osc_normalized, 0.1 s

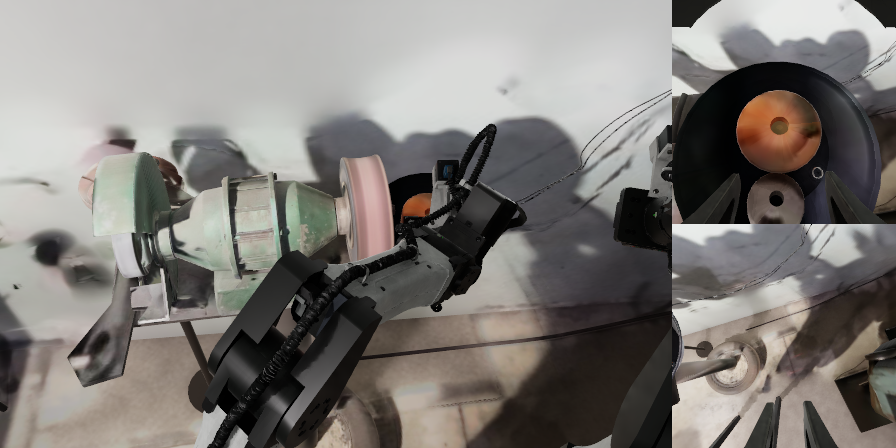R 297 -436 166, 53 -23 -82, -41 -91 0, 21. L 409 -213 70, 74 -20 -64, -23 -97 4, 64. Camera -74 43 765, 60 -12 -79, -20 -98 0

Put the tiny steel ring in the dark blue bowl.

[0.000, 0.000, 0.000, 0.000, 0.000, 0.000, 0.56, -0.089, 0.009, 0.061, 0.008, 0.002, 0.008, -0.36]
